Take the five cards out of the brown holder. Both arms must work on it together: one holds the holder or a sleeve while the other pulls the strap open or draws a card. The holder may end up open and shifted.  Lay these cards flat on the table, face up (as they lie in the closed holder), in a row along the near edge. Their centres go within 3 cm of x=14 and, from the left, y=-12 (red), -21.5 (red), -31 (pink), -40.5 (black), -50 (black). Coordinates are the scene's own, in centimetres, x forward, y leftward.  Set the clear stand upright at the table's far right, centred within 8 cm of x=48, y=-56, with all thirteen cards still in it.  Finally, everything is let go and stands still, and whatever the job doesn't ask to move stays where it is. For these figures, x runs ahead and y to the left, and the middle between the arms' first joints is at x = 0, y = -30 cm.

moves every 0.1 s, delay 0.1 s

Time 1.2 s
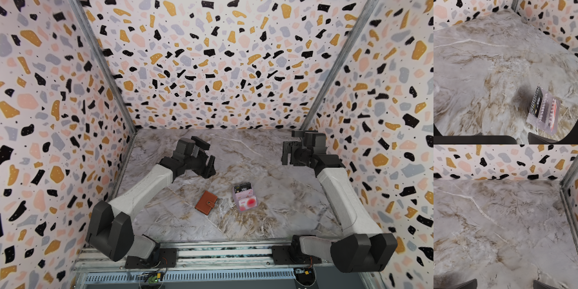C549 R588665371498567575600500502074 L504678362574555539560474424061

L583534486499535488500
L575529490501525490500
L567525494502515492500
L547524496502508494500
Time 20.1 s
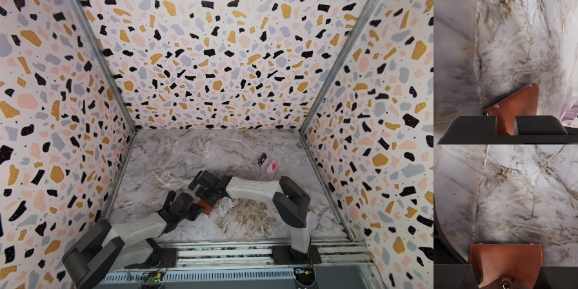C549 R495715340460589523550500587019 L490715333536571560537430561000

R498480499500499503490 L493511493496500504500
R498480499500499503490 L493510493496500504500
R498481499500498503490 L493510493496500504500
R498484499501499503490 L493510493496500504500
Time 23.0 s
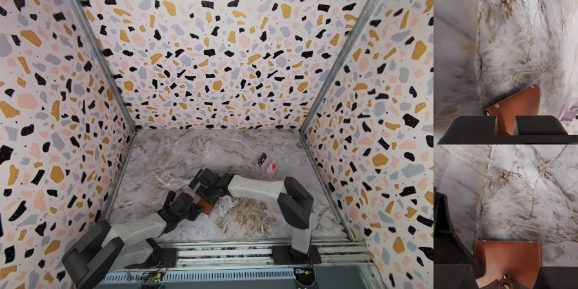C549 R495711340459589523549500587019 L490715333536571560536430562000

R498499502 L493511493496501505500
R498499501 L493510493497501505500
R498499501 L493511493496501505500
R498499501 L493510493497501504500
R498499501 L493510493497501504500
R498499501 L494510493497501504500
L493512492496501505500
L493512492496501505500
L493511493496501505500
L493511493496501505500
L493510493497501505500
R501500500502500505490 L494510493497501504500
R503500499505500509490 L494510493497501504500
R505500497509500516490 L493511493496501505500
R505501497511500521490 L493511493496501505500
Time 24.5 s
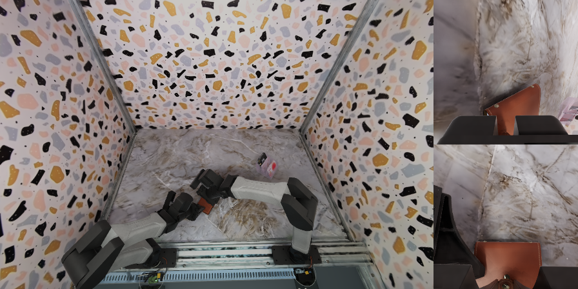C549 R496710340454585526549500587019 L490715333536571560535430562000

R505503497513500524490 L493511493496501505500
R505505497514500526490 L494510493497501504500
R504507498514500526490 L494509493497501504500
R504508498515500526490 L494510493497501504500
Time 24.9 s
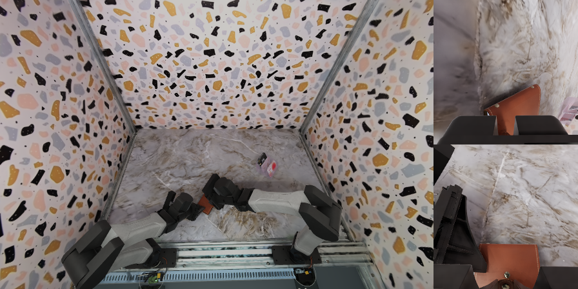C549 R498708338433564537549500587019 L490715333536571560536430562000

R503509499514500524490 L493511493497501505500
R503510499513500522490 L493511493497501505500
R502510500508500514490 L493510493497501505500
R500511502504500507490 L493510493497501505500
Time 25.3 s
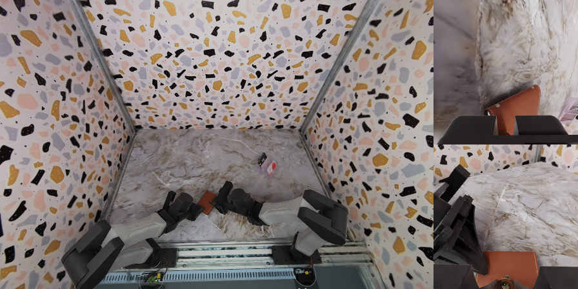C549 R499708337419538545548501587019 L490715333536572560536430562000

R499512502 L493511493497501505500
R499512502 L493511493497501505500
R500514501 L493511493496501505500
R500514501 L493511493496501505500
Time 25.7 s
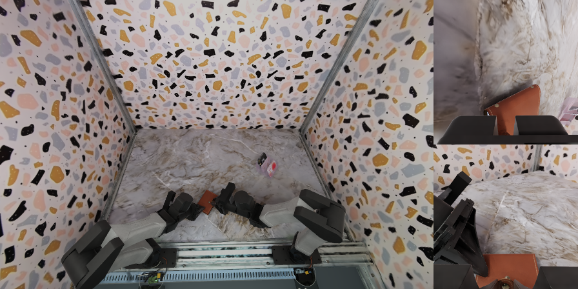C549 R499707338417533545548501587019 L490715333536571560535430562000

R501514500 L494511493496501505500
R502513499 L495510492497502504500
R503513498499500497490 L495509493497502504500
R504512498499500496490 L495509492497502504500
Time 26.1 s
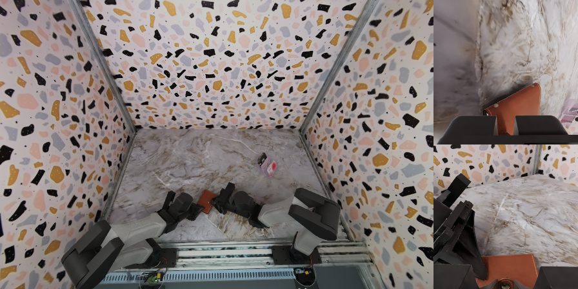C549 R498708338416530546549501587019 L489715334535571561535430562000

R505511498499500496490 L495510492496502504500
R505511499498501496490 L496508492497502503500
R505511498498500495490 L496508493497502503500
R505510498498500496490 L496508493497502503500
R505510498499500496490 L496509493497502503500
R505510498499500496490 L496508494497502503500
R505509498499500496490 L496507494498502503500
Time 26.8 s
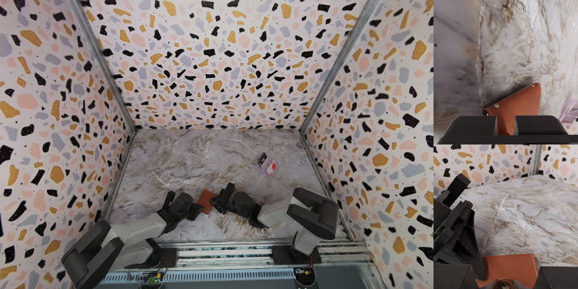C549 R498708338416530546548501587019 L489715334534572561536430562000

R505508499499501496490 L497507494498502503500
R504508499499501496490 L497506494498501502500
R504508499499501496490 L496506494497501502500
R505507500499501496490 L496506495497501502500
R504507499499501497490 L496507494497501502500
R504507499499500497490 L497507494497501502500
R504507499499500497490 L498506494497501502500
R504507499499500497490 L498506494497501502500
R504507499499500497490 L497506494498501502500
R504506499499500497490 L497506495498501502500
R503506499499500497490 L497506495497500502500
R503506498499500497490 L496506495497500502500
R503506498499500497490 L497506495498501502500
R503506499499500497490 L497506495498501502500
R503506499 L497506495497501502500
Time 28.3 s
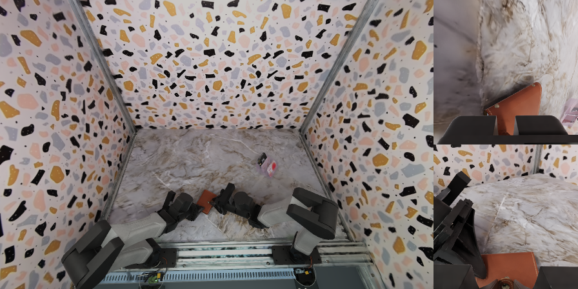C549 R498709338417531546548501588019 L489716333534572561537430562000

R503505499 L497506495497500502500
R502504499 L497505495498500502500
R502503499 L497505495498501502500
R501502500 L497506495497500502500
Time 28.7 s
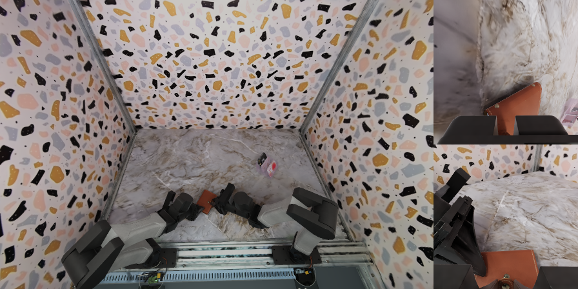C549 R499709338417532545548501588019 L489716333534572561537430562000

R501502500 L496506495497500502500
L497506495497500502500
R501502499499500500518 L497505495498500502500
R501501499499500500518 L497506495497500502500
R502502498496500495517 L497505495498500502500
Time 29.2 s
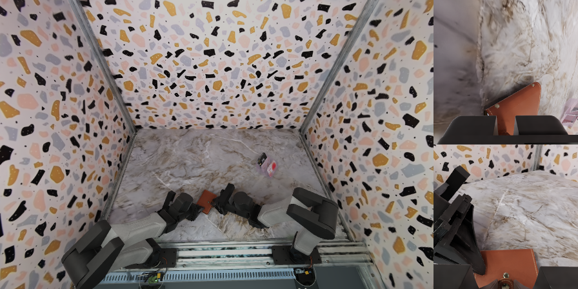C549 R499711338418535545548500588037 L489716333534572560537431562000

R501499498494500491500 L497505495
R498493500491500484500 L497505496
R493484504489500480500 L497506495497500502500
R492483504486500475500 L497506495497500502500
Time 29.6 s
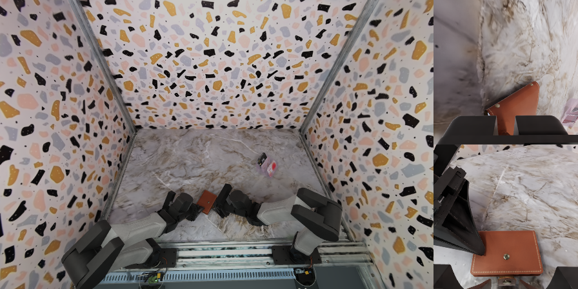C549 R502715337425551541548501587036 L489716333534572560537431562000

R499491500483500469500 L497505496
R507503495480500465500 L497505496
R513516492478501461500 L497505496
R517523489483501469500 L497505496
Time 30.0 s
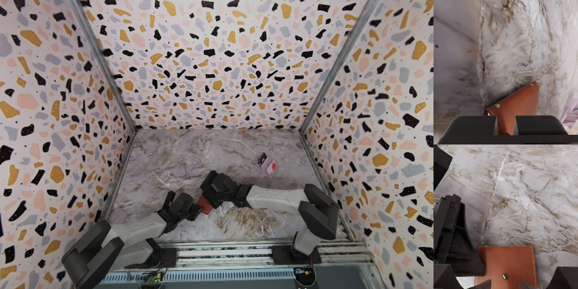C549 R496707340439573532548502587036 L489716333534572560537431562000

R518519488489501479500 L497505495
R514512491495500489500 L497505496
R502504498499500496500 L497505496
R492499504 L497505496
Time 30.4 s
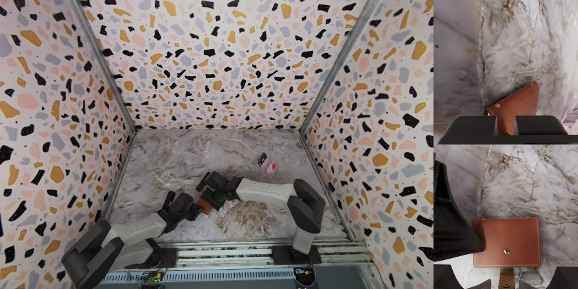C549 R504712335460589520549503587036 L489716333534572560537431562000

R487498507504500503500 L497505496
R486496508504500504500 L497505496
R488496507504501504500 L497505496
R489495507503501504500 L497505496
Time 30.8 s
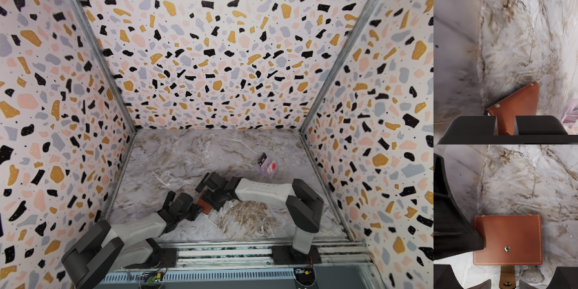C549 R503713335460590520549502587036 L489716333534572560537431562000

R491496506503501504500 L497505496
R492497505502501503500 L497505496
R495498503 L497505496
R497499501 L497505496
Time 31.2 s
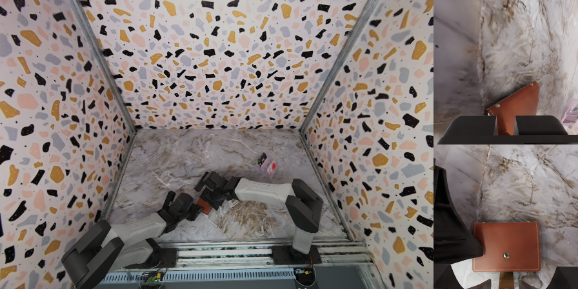C549 R501712337458588523549501587036 L489716333534572560537431562000

L497505496
L497505495
L497505495
L497505496
R502502498499500500463 L497505496498500502522
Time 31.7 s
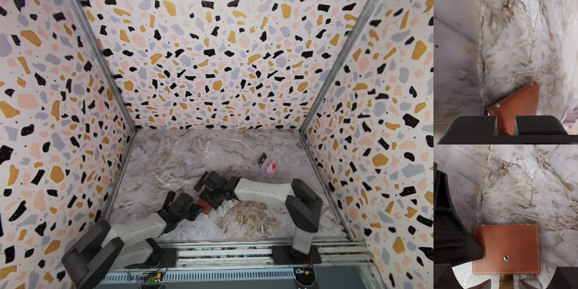C549 R500712337458588523549501587036 L489716333534572560537431562000

R503502496499500500463 L497505496498500501522
R503502496500500500478 L498498496499500501520
R503503496 L495497492497500502500
R504503496 L492488487496500503500
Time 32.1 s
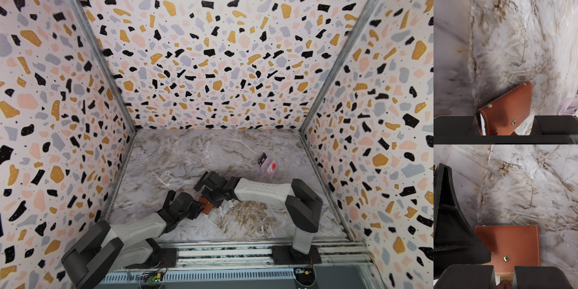C549 R500712337457587523549501587000 L490714334535570562536428560019

R505503497 L489480483496500502500
R507504497 L485465485
R507503497 L487445495503500497500
R511504505499495498500 L494428529514508486500
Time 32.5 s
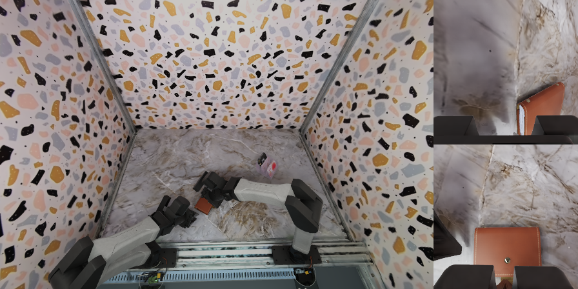C549 R500712337457587523549501587000 L478718321523585548547447571021

R513501513499490497500 L498422557521516478500
R516499525499482495500 L501432576527527473500
R520499534499475493500 L507439580533538473500
R522499538498469492500 L514440585541542473500
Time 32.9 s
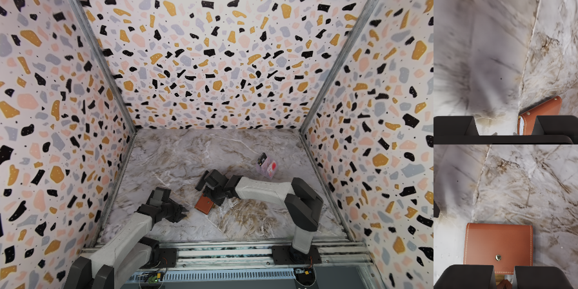C549 R503712342458588522542498591000 L470714327535586538542450575021

R525501535497465491500 L512438592549539475500
R527503531496462489500 L510437584552528482500
R528504529495461489500 L507444571548517489500
R528504528494460489500 L505451557542509494500
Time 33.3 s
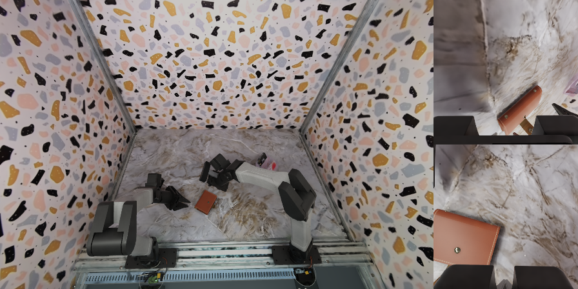C549 R508712358460591514517493598000 L472711337565571528547434559021

R529503528494461489500 L502457553536504497500
R530503527493461489500 L500460554534501498500
R531503526493461489500 L499461555533500499500
R530503522492463490500 L498463553532499499500
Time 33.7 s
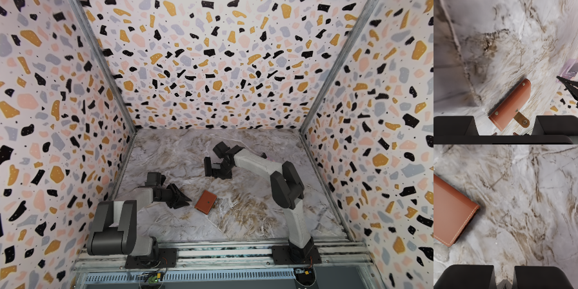C549 R514712372467594502484492598000 L473708338569566529547428551021

R529503518492466491500 L498468547529499500500
R526503510491471492500 L498476536523499500500
R522503505492475493500 L498485527518499501500
R520505499490483498500 L498491521513499501500
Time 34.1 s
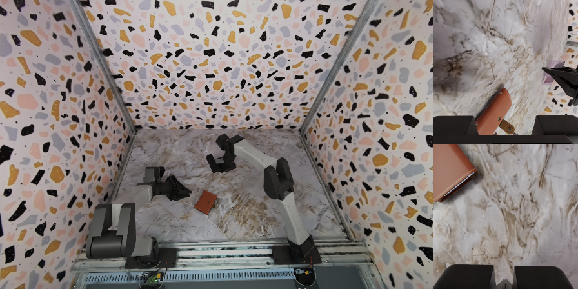C549 R520712383475597494457495590000 L473702346570560539546420539021

R519507496488489503500 L498493517511499501500
R519510495487493507500 L498494515509499500500
R516511497487495511500 L499495512507499500500
R511512497487496513500 L499497509505499500500
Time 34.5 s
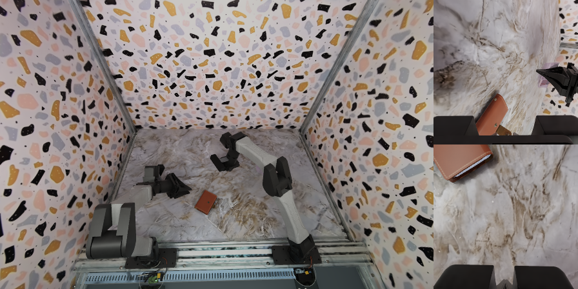C549 R526713385474595486448498585000 L472700349570556544546418533021

R508515494486496513500 L500498505503500500500
R505517491486497512500
R504515490486497512500
R502509490489497510500
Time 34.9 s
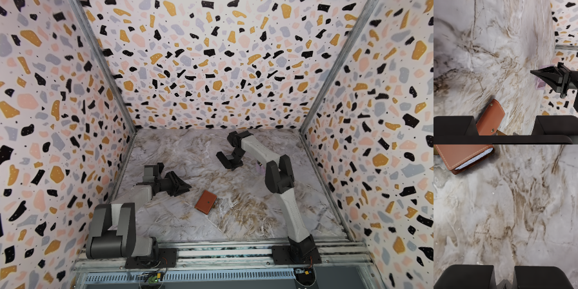C549 R528717387464591479447499585000 L472699351570555546546416530021

R501504490491498507500 L500502499
R500502491493498505500 L500502499
R500502491494498504500
R501502491494499503500 L500502499
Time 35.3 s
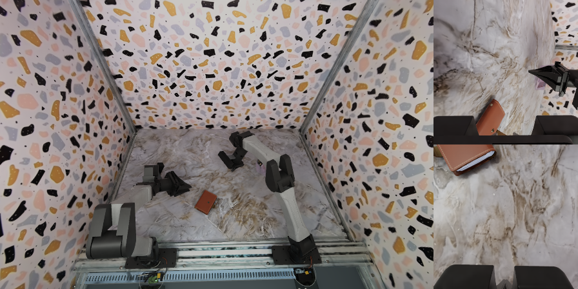C549 R528718387461589477447499585000 L472699351570555546546416530021

R501502492494499503500
R502502493495499502500
R503502496496500501500
R502500499
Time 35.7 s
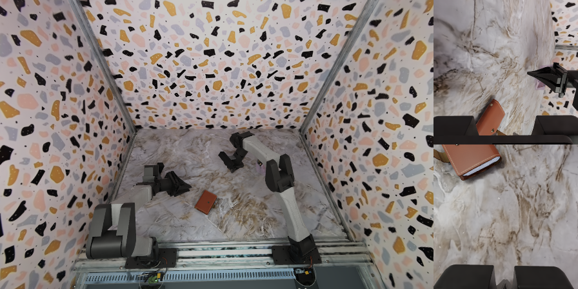C549 R527718384460587472446502584000 L472699351570555546546416530021

R500498501
R499497502
R498497503
R499498502
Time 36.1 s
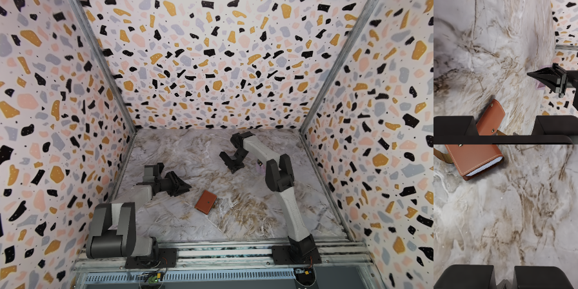C549 R528719384459586471446503584000 L472700351570555546546417530021

R499498502
hold
hold
R498487493500505500540
R495474485500510500540
